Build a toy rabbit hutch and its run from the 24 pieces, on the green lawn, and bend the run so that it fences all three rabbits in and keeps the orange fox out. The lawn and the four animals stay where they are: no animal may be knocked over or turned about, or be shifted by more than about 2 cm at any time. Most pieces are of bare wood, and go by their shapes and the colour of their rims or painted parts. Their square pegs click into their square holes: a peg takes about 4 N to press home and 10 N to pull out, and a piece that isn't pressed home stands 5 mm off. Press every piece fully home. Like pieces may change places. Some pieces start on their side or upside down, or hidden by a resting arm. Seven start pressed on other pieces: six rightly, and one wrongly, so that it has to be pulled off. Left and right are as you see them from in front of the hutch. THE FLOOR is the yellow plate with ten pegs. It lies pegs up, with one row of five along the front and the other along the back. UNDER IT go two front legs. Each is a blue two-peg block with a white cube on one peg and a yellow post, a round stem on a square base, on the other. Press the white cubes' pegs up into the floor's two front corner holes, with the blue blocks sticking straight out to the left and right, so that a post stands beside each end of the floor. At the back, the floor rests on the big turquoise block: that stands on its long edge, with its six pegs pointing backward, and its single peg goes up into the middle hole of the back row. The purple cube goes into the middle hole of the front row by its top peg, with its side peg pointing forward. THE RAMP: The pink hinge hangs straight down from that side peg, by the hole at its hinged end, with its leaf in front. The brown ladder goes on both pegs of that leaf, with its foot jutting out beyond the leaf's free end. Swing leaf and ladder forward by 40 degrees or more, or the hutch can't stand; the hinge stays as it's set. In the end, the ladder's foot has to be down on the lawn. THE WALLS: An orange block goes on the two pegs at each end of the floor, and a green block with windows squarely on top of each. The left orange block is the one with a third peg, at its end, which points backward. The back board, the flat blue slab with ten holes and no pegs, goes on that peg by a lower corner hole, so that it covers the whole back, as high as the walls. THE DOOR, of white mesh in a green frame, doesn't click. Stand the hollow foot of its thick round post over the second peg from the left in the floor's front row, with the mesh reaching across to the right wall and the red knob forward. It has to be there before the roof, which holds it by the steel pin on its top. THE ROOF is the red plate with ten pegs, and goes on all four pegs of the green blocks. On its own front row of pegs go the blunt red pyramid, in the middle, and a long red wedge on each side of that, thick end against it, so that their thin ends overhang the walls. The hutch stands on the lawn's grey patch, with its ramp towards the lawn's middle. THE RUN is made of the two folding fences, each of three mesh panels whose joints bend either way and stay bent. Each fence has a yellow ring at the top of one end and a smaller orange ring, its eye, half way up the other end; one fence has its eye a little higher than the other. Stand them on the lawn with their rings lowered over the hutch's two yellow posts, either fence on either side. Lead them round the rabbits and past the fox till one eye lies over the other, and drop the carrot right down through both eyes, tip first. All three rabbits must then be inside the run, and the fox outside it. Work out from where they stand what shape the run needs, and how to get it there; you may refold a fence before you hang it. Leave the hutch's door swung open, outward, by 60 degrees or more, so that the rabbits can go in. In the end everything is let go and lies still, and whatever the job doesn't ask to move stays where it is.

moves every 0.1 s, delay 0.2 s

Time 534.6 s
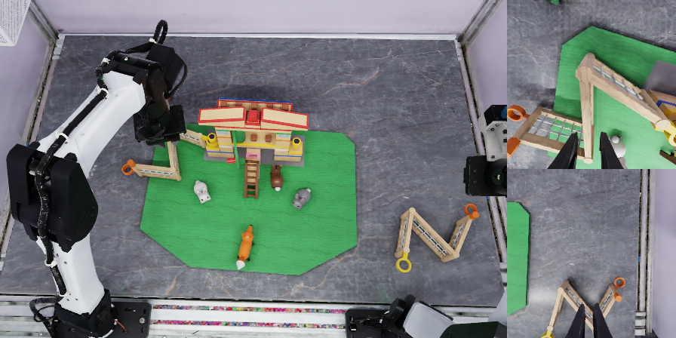C567 R599669316501591540600500498009 L451695345499600499598501520022

L497421492513523500500
L492417485519540504500
L489407483526553507500
L486413480526566515506
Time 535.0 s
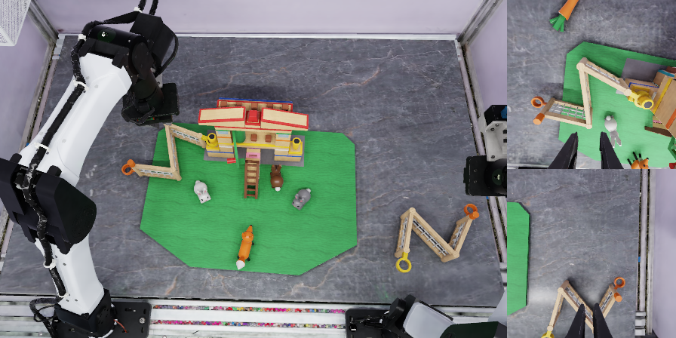C567 R599669316501591540600500498009 L452675347503600509600497508022

L485424481524574523506
L484451482516575529506
L486473482510574533500
L487499481501569533500
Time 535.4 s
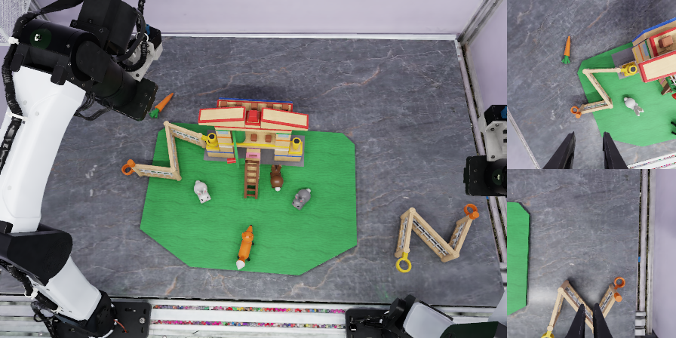C567 R599669316501591540600500498009 L448651343506595531586511451028

L487516479494565532500
L488539481485556527505
L489554484479547524505
L493564491479535518500
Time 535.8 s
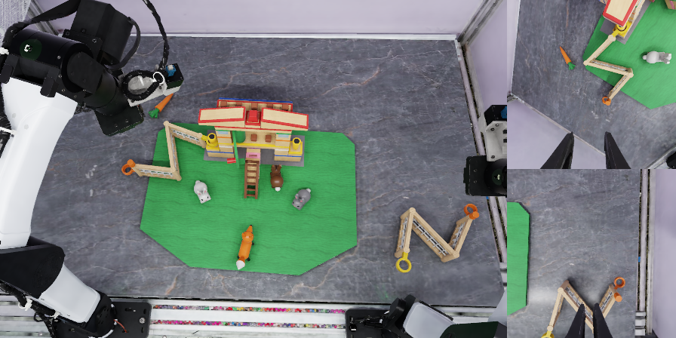C567 R599669316501591540600500498009 L443655337496597526525526407032

L497570499480527513500
L501563506489518508500
L503552511498513503500
L503538508503509501500
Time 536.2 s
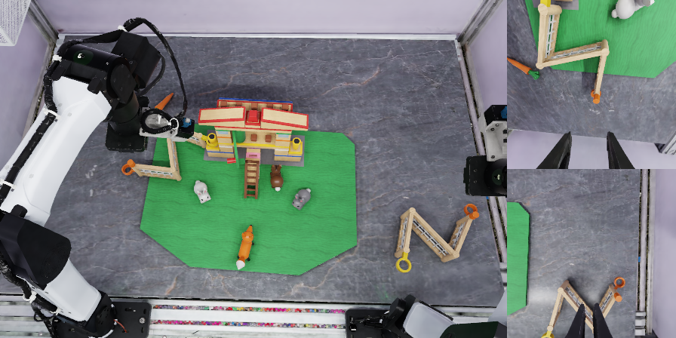C567 R599669316501591540600500498009 L440678334484599504494503400034

L503531507504507500500
L501525502502505500500
L499522499500504500500
L500513499
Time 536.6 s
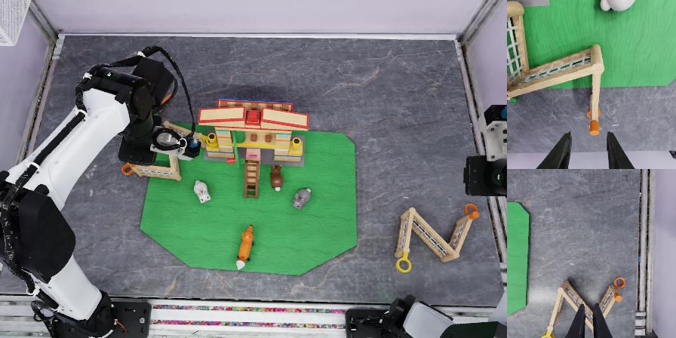C567 R599669316501591540600500498009 L440691334483598503488500401034

L500506500
hold
hold
hold
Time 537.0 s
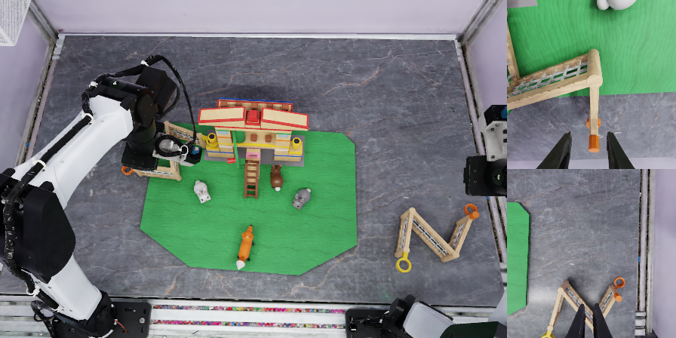C567 R599669316501591540600500498009 L440694334483598503486501401034

L499500498
L499499498
L500498498
L500498499
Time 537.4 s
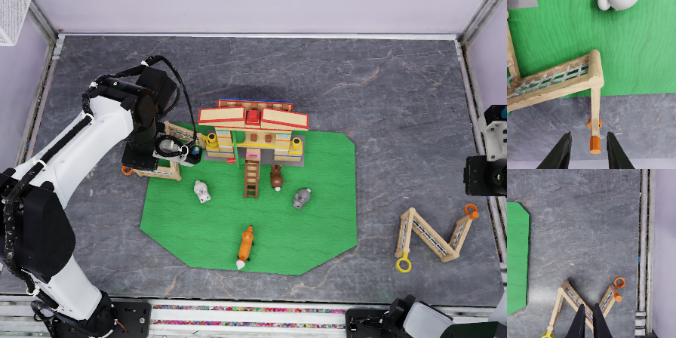C567 R599669316501591540600500498009 L440695334483598503485501401034

L500498499
L500498499
L500498499
L500498499
L500504501503499498500
L500510503505499496500
L499517501504499496500
L500519502503500496500
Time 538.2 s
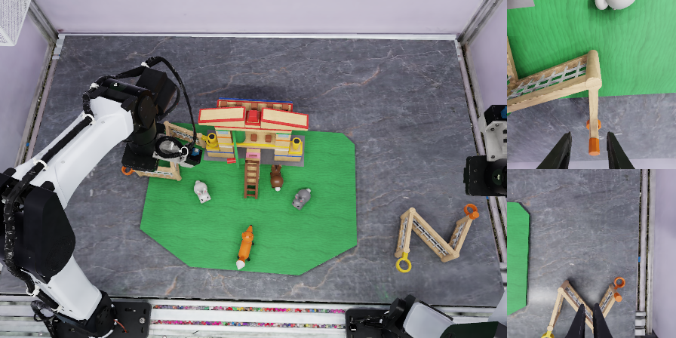C567 R599669316501591540600500498009 L439697332483598502485500401034

L501516505503499497500
L501512506503499497500
L502506508503499497500
L502504506502499497500
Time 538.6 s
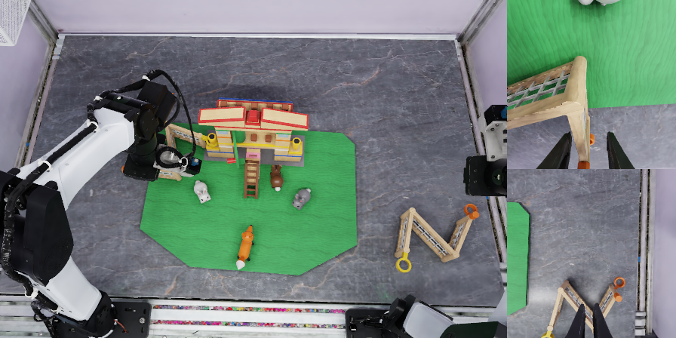C567 R599669316501591540600500498009 L439703331483599503485500401034

L501502505502499497500
L501502504
L501502503
L501501503
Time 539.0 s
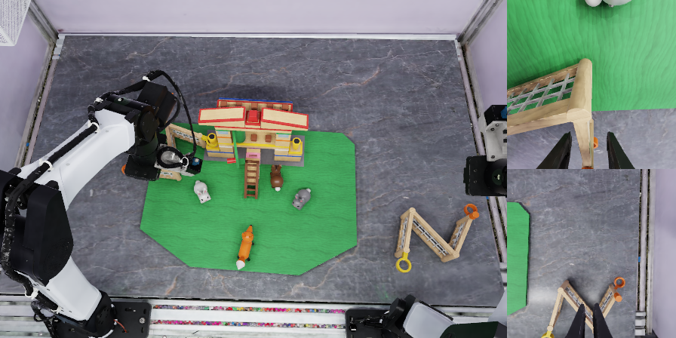C567 R599669316501591540600500498009 L439703332484599504485502401034

L501501503
L501501502
hold
hold
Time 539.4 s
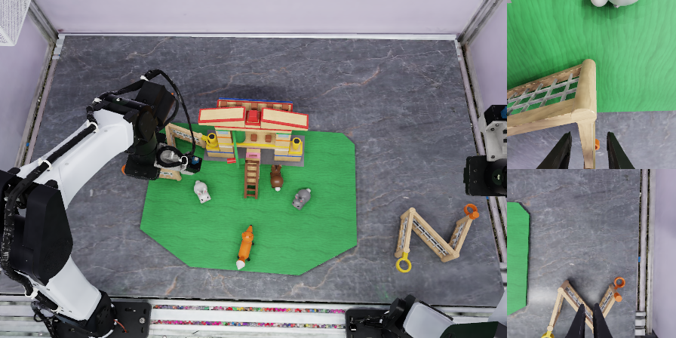C567 R599669316501591540600500498009 L439703333486599505485503401034

hold
hold
L499500499499500501465
L499501499499500501465
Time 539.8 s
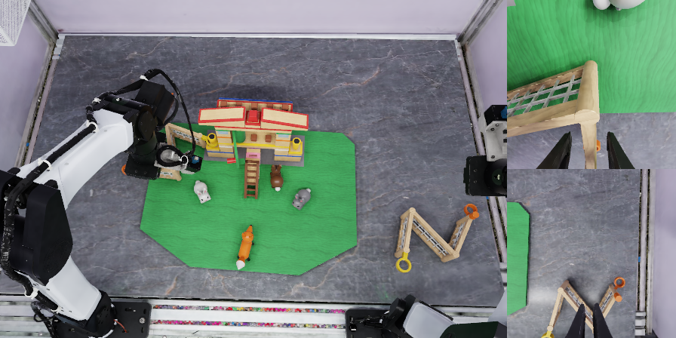C567 R599669316501591540600500498009 L439704333486599505486503401034

L499500500499500501487
L499500500499500501493
L499500500499500501493
L499500500499500501493
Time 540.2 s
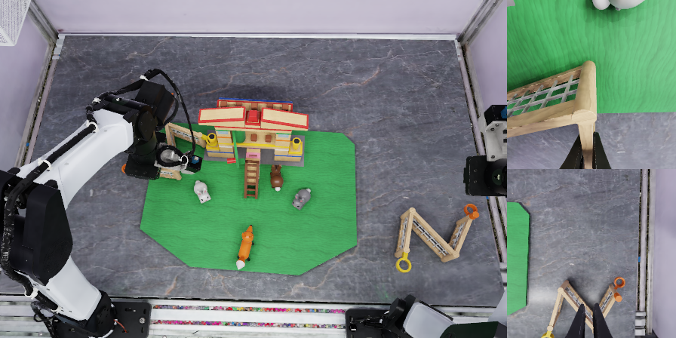C567 R599669316501591540600500498009 L439704333486599505486503401008

hold
hold
hold
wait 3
L500500494501485500493
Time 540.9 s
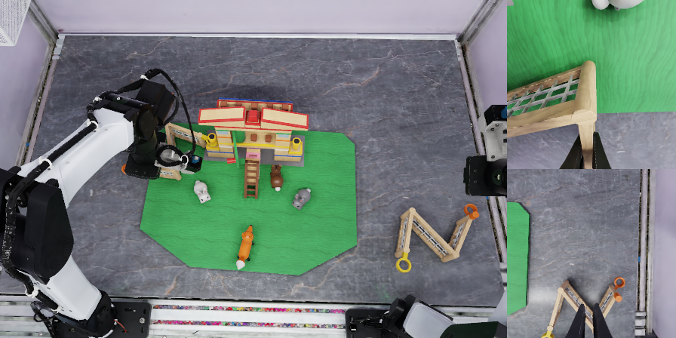C567 R599669316501591540600500498009 L439704333486599504486502401008

L501499488501471500493
L503498482501459500493
L506498479501453500493
L509497478501451500493
L511497478502450500493
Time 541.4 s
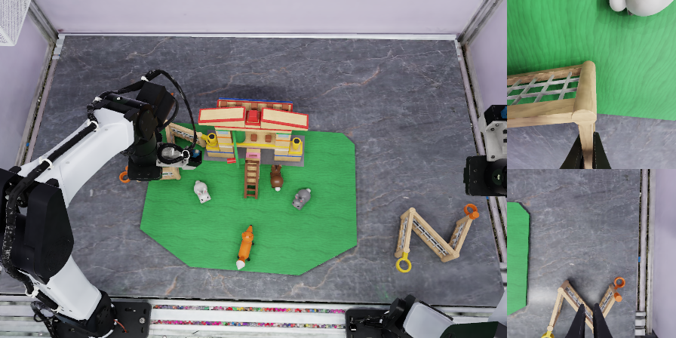C567 R599669316501591540600500498009 L439703329485599499515501401008

L512497477502450499493
L513498476502450498493
L514498474502450498493
L515498471501450498493
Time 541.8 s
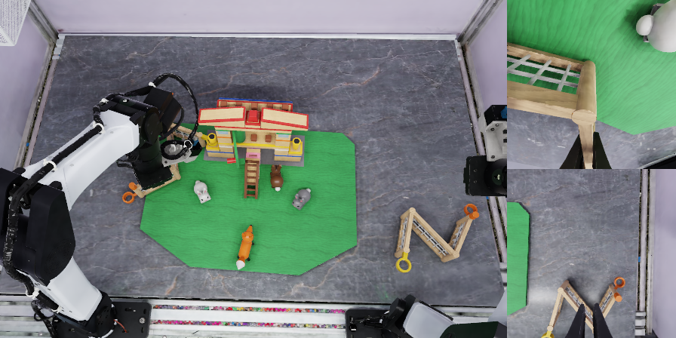C567 R599669316501591540600500498009 L441703323485599493557502418008

L520498468500451496493
L526499466499451493493
L525500470499451493493
L522500475499450494493
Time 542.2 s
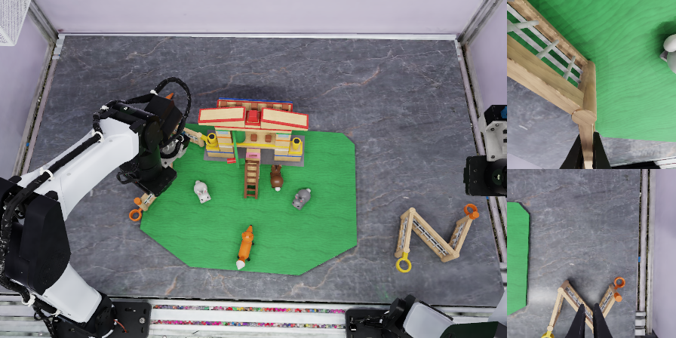C567 R599669316501591540600500498009 L443703317487599490586507450008

L521500481499449495493
L521500486500450495493
L522499490500450496493
L522499493501450496493
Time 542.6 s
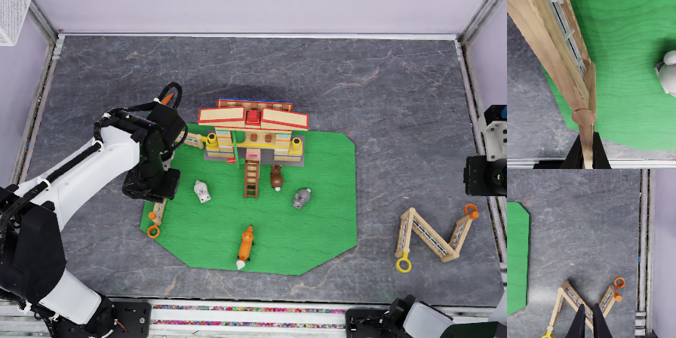C567 R599669316501591540600500498009 L447703312494599486600505494008

L523499495502450496493
L521499496502450497493
L521499494502449498493
L521499493502449498493
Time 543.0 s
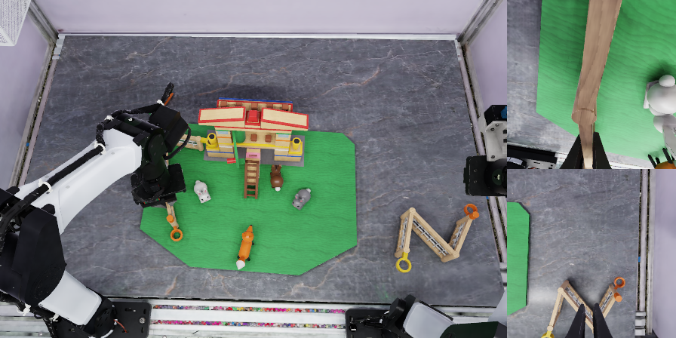C567 R599669316501591540600500498009 L452703311502599485594503533008

L521499490502449498493
L520499489502449497493
L520499489501451497493
L520499490501453497493
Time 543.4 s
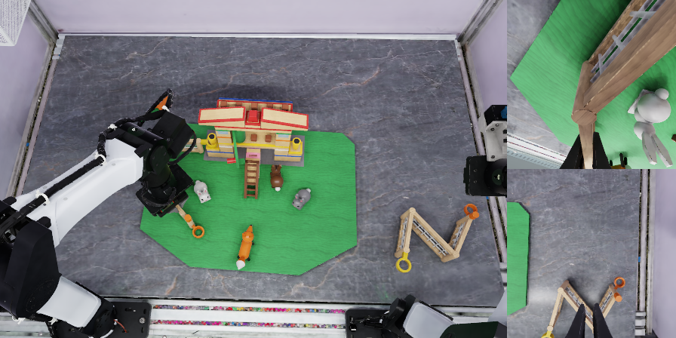C567 R599669316501591540600500498009 L458703308509599489566502576008

L520499492501462498493
L519499492502470498493
L513499495502480498493
L506499496501487499493
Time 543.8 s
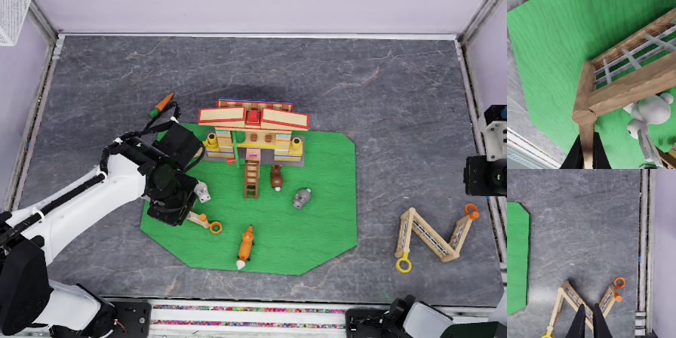C567 R599669316501591540600500498009 L465703306514599494534501594008

L501498498501492499493
L500498497501495499493
L499498496501497500493
L499498496
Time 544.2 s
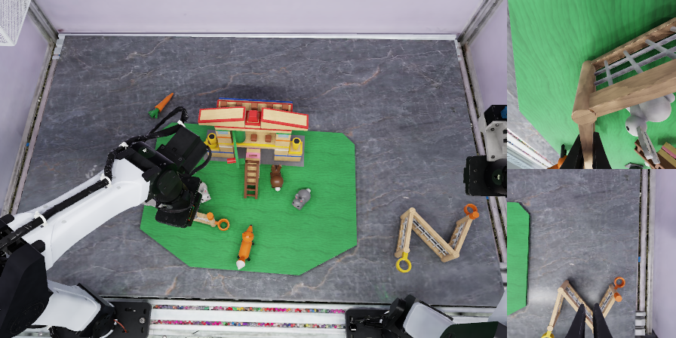C567 R599669316501591540600500498009 L466703306515599495526501597008

L499499497
L500499498
hold
hold
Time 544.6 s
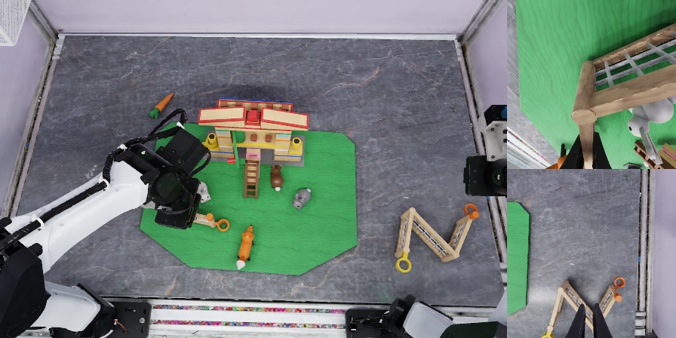C567 R599669316501591540600500498009 L466703304515599496523501597008

hold
hold
hold
hold
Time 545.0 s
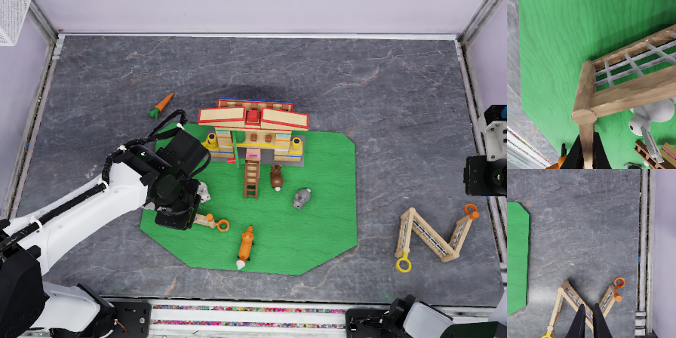C567 R599669316501591540600500498009 L466703304515599496523500597008

L500501501
L501503501
L501502501501501499515
L501502501501501499515
L501501501500501499512
hold
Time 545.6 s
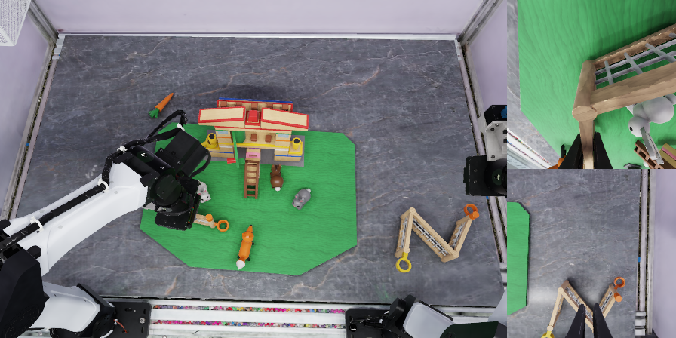C567 R599669316501591540600500498009 L466703305515599497523499597021

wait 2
L496490495497500501500
L492479490495500503500
L495468494497504502500
L499461500501507499500
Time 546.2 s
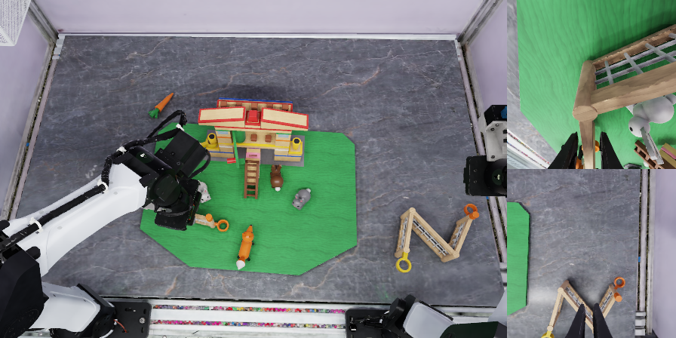C567 R599669316501591540600500498009 L465703304515599496523500597021

L500467500504529499500
L499475497506549500500
L500483495508567502500
L500486496509577502500
